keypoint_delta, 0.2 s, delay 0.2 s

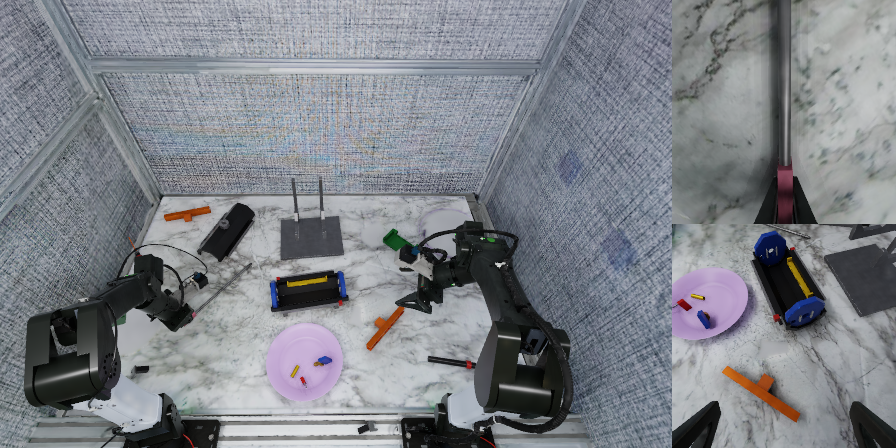R 165 716 417, -74 66 17, 22 0 98, 95. L -400 872 401, 14 97 18, 80 0 -61, 9. Camera 887, 0 76 65, 100 -1 0

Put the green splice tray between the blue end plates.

R501501507511503540498507460 L500491500493500506507500495
